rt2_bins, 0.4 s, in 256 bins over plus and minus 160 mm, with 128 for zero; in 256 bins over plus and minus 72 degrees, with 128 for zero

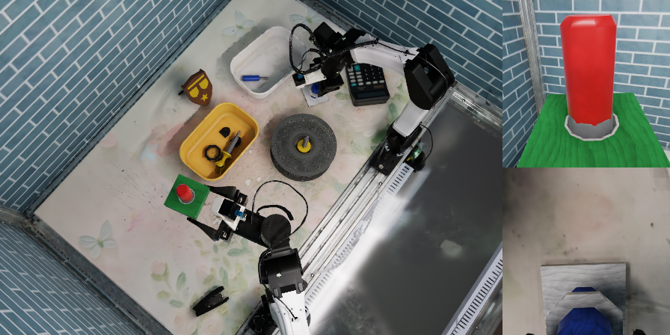R 308 -294 65, 16 23 -96, 85 -53 1, 56. L 276 254 436, 97 24 0, 24 -97 2, 72. Camera 72 344 1417, 17 -21 -96, -79 -62 0

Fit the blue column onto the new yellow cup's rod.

0 128 128 127 128 129 128 213 128 128 128 128 128 128 171
